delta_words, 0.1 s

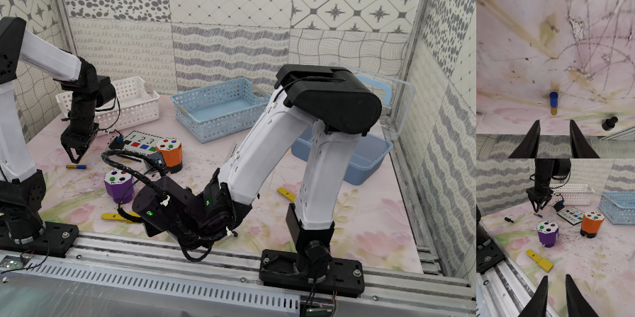R -171 515 568, -52 32 80, 84 0 54, 22. L -440 590 828, -33 94 0, -4 -1 -100, 35. Camera 638, 0 59 81, 100 0 0

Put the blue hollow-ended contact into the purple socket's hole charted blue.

R right 0 open 1 L right 3 up 1 near 1 tipright 1 open 1
